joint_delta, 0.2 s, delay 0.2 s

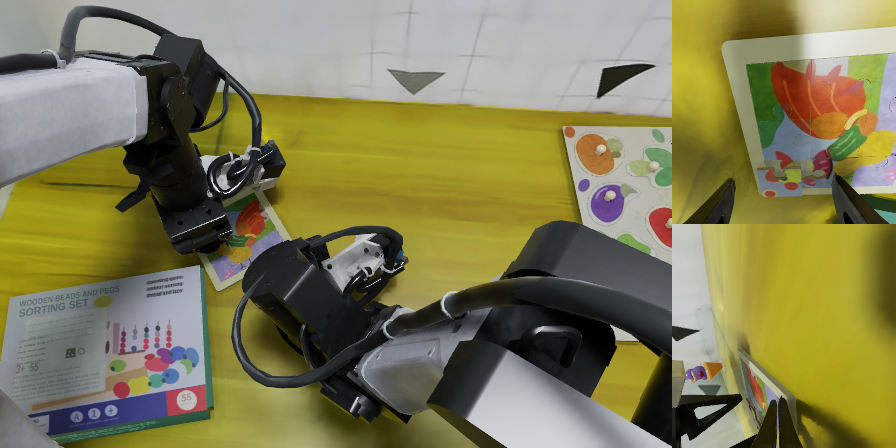R joints 56 111 36 35 24 109, 289 73 15, 73 35 -58, -53 -25 -81, 0. L joints -10 108 65 -48 -2 52, 319 184 20, 1 4 -100, -88 -48 -2, 66. Camera 60 -2 579, 42 3 -91, 4 -100 -1

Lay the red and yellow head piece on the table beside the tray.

R501501495495502499500 L504509501502510480501
